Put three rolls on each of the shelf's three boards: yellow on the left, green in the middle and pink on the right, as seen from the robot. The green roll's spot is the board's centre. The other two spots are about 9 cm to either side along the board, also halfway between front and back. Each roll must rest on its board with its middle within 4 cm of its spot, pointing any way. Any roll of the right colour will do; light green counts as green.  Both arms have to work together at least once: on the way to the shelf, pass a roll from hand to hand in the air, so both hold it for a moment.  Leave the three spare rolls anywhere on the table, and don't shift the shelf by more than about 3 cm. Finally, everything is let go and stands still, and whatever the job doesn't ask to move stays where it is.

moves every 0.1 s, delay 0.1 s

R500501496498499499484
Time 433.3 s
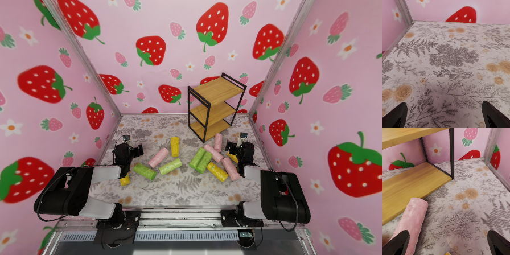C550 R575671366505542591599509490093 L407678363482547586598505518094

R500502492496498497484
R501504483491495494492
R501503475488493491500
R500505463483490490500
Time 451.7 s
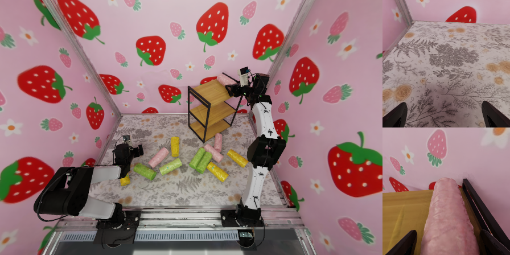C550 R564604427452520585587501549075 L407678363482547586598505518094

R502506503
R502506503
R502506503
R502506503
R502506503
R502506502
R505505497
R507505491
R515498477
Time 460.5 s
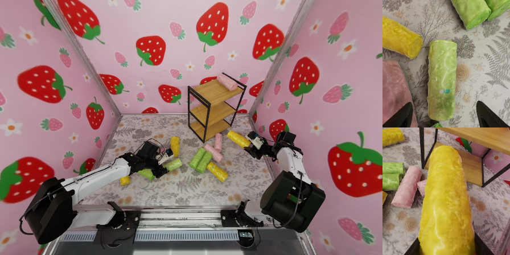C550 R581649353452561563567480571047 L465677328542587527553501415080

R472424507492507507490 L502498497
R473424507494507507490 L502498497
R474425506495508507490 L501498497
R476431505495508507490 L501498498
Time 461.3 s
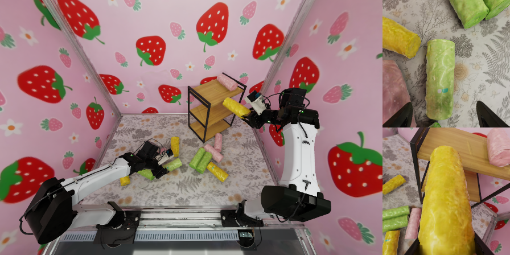C550 R567602364456557569575480564047 L466677328542587525552500415080

R490479497497505505490 L501498500
R494489496497503504490 L501498500
R496495495497502503490 L501498500
R497497496498501502490 L501498500
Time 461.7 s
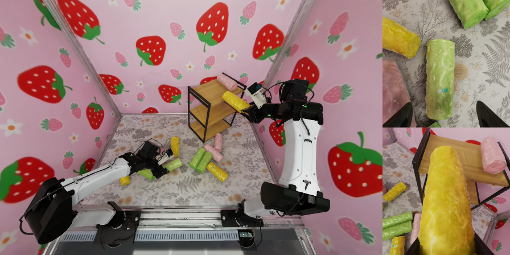C550 R565597364457557570577484561047 L466677328542587525552500415080

R497497496
R497495496
R496495497
R496494497
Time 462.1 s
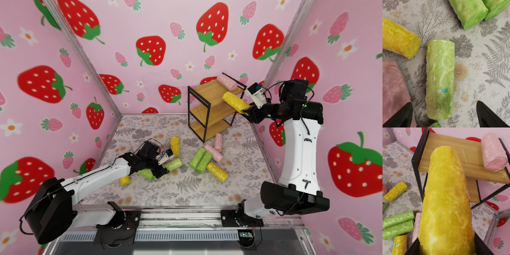C550 R565598364457558569578485561046 L466677328542587525552500414080

R497494497
R497494497
R497494497
R497494497
R497494497
R497495498
R497497498
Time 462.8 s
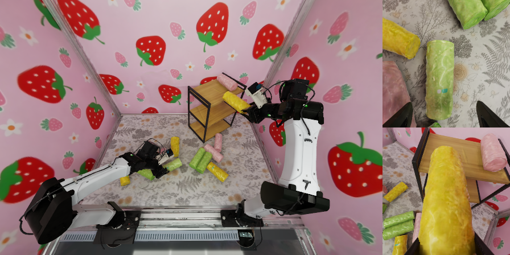C550 R565597364457558570578485561046 L466677328543587525552499414080

R497498498
R497498498
R497498498
R498498498
R498498498
R499498498
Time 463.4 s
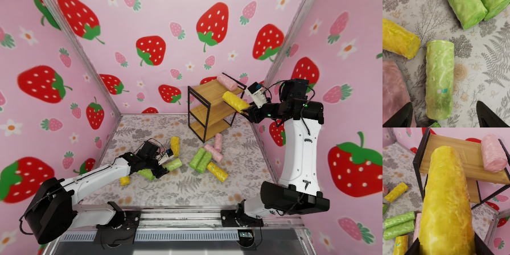C550 R565597364457558569578485561046 L466677328543587525552499414080

R499498499
R499498499
R499498499
R499498499
R499498499
R495498504 L501507502504501503500
R491499510 L502514503508502505500
R484501523 L502527507512503507500
R481504534 L500540511513502509500
R476506546 L498542513511501508500
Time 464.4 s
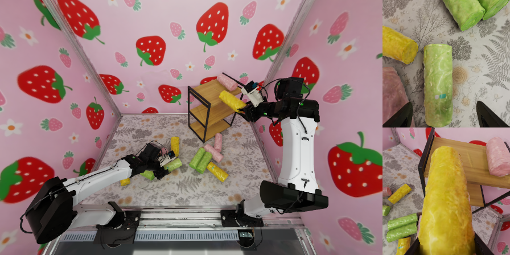C550 R559597367454558567576487563046 L468681327540587529547508412080

R473506552503504499490 L499535515509499505500
R471504555504504499490 L500524515508498502500
R470504555506505500490 L501518513506498501500
R473503553507506500490 L499516509504499501500
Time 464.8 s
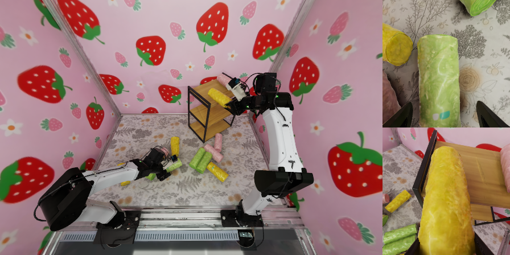C550 R546602382453559566575488565046 L469690331538586534546514412080

R476504549506506501490 L497515506503499502500
R481500544507505501490 L496515503502499502460
R485498539507505501490 L495515501501498502460
R490498531506504500490 L494513500500498502460
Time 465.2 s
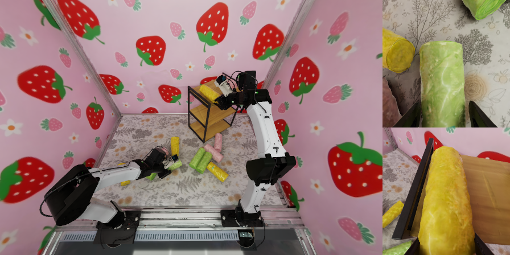C550 R537606393453557567576488563046 L470691332539585536546516413042

R491497526506504500490 L493512499499498503474
R494497522505503500490 L493512499499498503476
R495498519505503499490 L493512498499498503476
R497499517504503499490 L493505499499498503476
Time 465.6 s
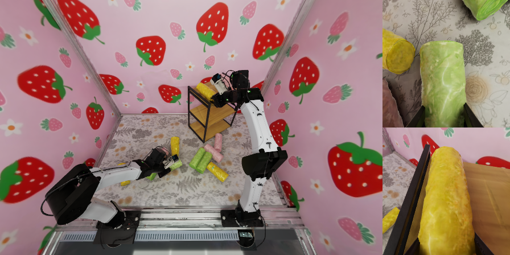C550 R533606398454556569577487562046 L470691333539585536546516413041

R498500515503503499490 L493498499499498503490
R500499513503502499527 L495482500499499502490
R502500511503502499527 L497466501499500502490
R503501508502502499522 L512450507498508498490
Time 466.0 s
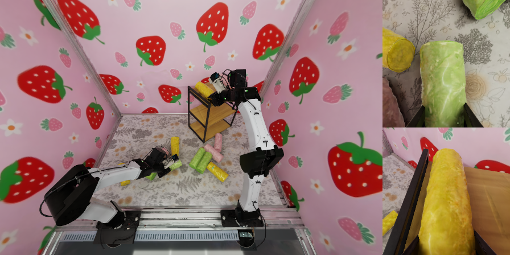C550 R532606400454555570578486562071 L470687332538586535545516412041

R502502507 L525444510496515496490
R502502507 L536451510493523493490
R502502507 L539461508490528492490
R502502507 L540472506489531491490
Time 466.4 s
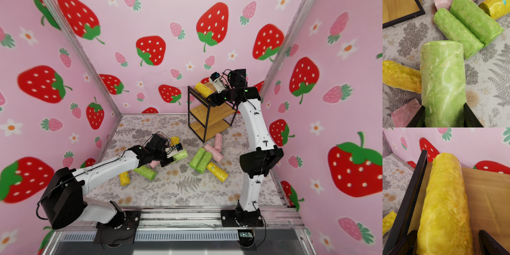C550 R532605400454555570578486561072 L483665340552580529530514406041

R502502507 L541472504490532489490
R506502501 L543468504492533486490
R511501496 L544464504494533483490
R521497483 L541465504496531481490
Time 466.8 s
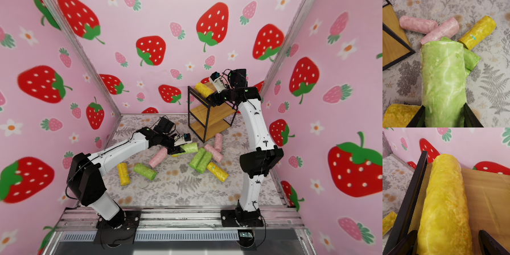C550 R532607400455556569578487562072 L498652346568573507501509400041

R530484468503501500500 L538468502497530481490
R534482452502498498521 L530475499498525483490
R532483445502494497521 L524480499498522484490
R517498434499486495511 L515488496497516488490
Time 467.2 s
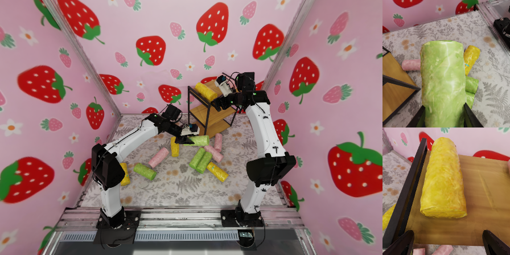C550 R542604389455556570578487561092 L511640350579560490477514404041

R504516426494479494500 L511493497497513490490
R497529420490475494500 L505499497496508494490
R495533418489474495500 L501503498496505497490
R495533417489474498500 L499507499495502499490
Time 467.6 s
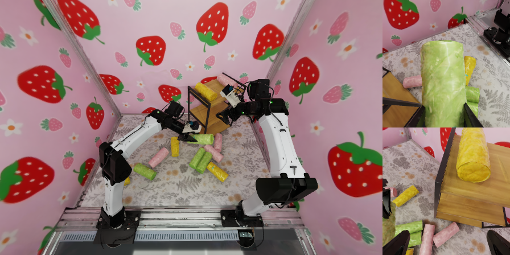C550 R543608367446563556565489575092 L514636349582554482469517407041

R494531415489475501500 L499508500495501499490
R491527424491478503500 L499508502496501499490
R489524432492481505500 L499508502496501499490
R483521455494486505500 L499508502496501499490
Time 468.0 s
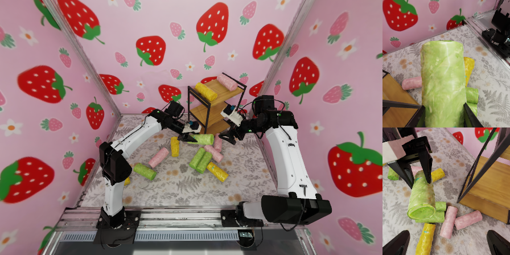C550 R541617344436568537548498587092 L514636348582553481468517407041

R478520473496490504500 L499509502496500500490
R477516489498493503500 L499509502496500500490
R478513498500496502500 L499509502496500500490
R488505503 L499509502496500500490
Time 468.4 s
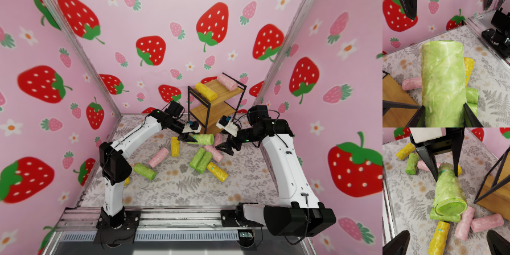C550 R535623338432567528540503591092 L514636348583553481468517407041

R495502502 L499509502496500500490
L499509503496500500490
R501502498 L499509503496500500490
R501502497 L499508502496500500490
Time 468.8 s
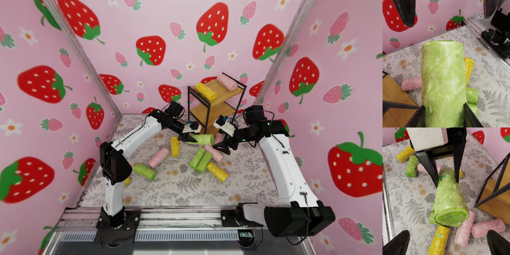C550 R534623339431566530541502591092 L514637349582553480468516407041

R501503497 L499504501
R501503497 L499503500
R501503497 L499503500
R501503497 L499503501
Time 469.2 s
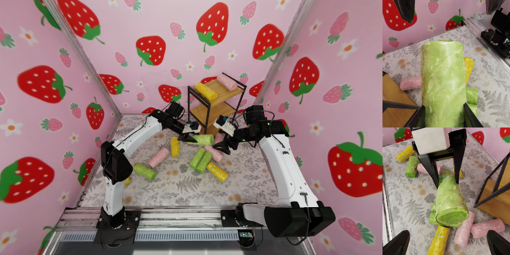C550 R534623339431566530541502591092 L514637349583553480467515407041

R501503496 L499503501
R501503497 L499503501
R501503497 L499503501
R501503498 L499503501
R501502497 L499503501
R501502498
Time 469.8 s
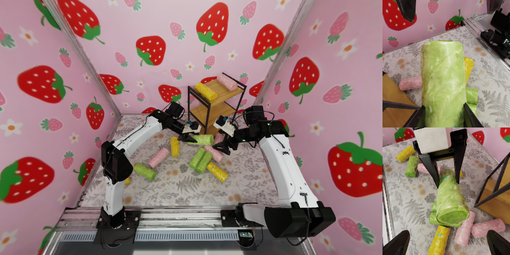C550 R534623339431566530541502591092 L514638349583552479468514406041

R501502498
R501502497
R501502497
R501502497
R501502498
R501502498
R501502498
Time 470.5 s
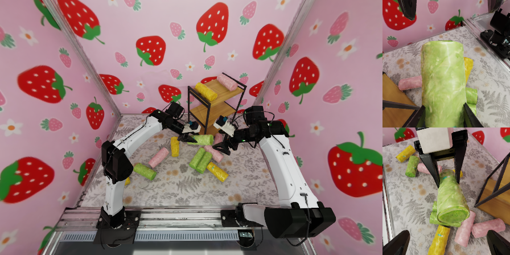C550 R534623339431566530541502591092 L514638349583552479467514406041

R501502498
R501502498
R500502498
R500501498
R500501499
hold
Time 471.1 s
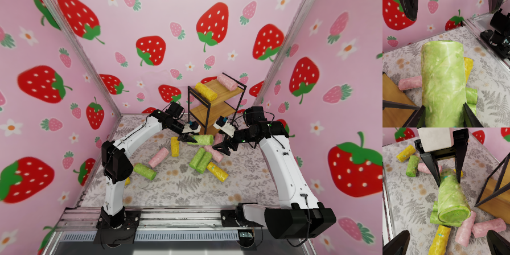C550 R534623338431566529541502591092 L514638349583552479467514406041

hold
R499508503
R496515506499499500500
R489525511498498499500
R483529516
R480528518
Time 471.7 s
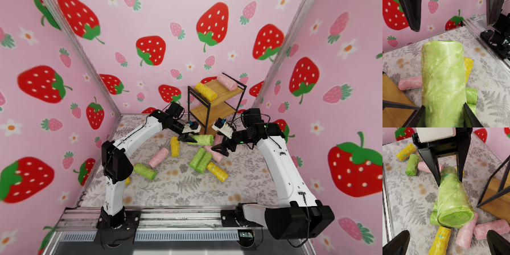C550 R531629339430566527539503592092 L514638349583552479468514406041

R482524518
R486515517
R489511515
R493509512
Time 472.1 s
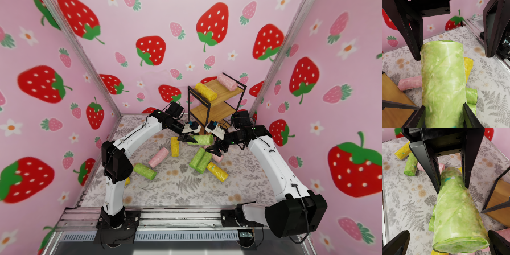C550 R525634342430567526538503592092 L514638349583552479468514406041

R495509510
R497508508499501499460
R498508507499501498460
R499508505498501498460
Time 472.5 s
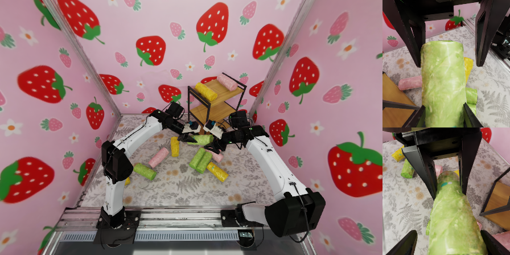C550 R524635344431566528539502592053 L514638348582552478467512406041

R498507501497500499463
R498507501497500499471
R498507500497500499473
R498507500497500499473
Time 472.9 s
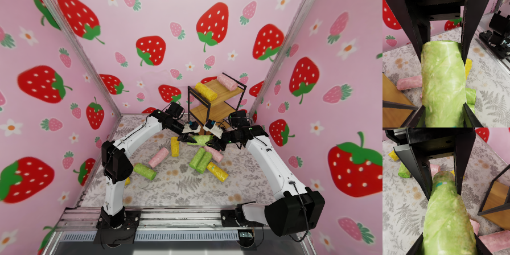C550 R524635345431567529540501592044 L513638348582552478467513406041

R498507500497500499473
R498507500
R498507500
R498507500
R498507500
R498507500 L501499501501500500540
R498507500 L501499501501500500540
R498506500 L500500501501500500531
R501504501
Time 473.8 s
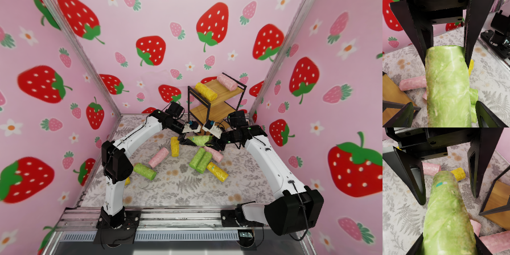C550 R523636345431568527539503592044 L514638349583552479467515407080

L498502498
L498502497
L498503497498500502500
L497503496498500502500
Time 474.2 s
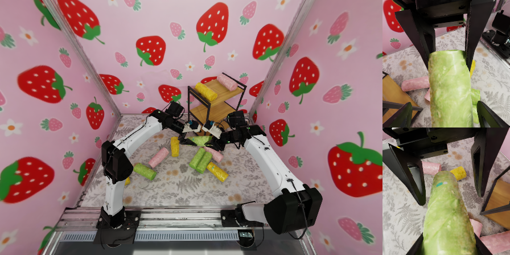C550 R523637345432568527540504592044 L514637350584551480468517407081

L492499498497500502500
L486496499497500502500
R507497501500502501490 L475490501495499504500
R513494502500505502490 L467487501493498505500
R528486503501512504490 L472493495487495509500
R539478503501517505490 L480503487480492513500
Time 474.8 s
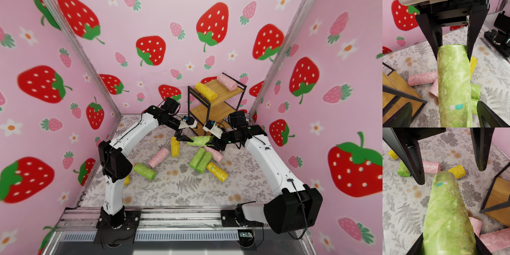C550 R527637346433568529544505590044 L507632354584552484472516405081

R551464502504523509490 L493516480472487517500
R555454502506526511490 L500524478468482521500
R555445507510525514490 L506528477466478523500
R552440513512523514490 L508531477466475525500
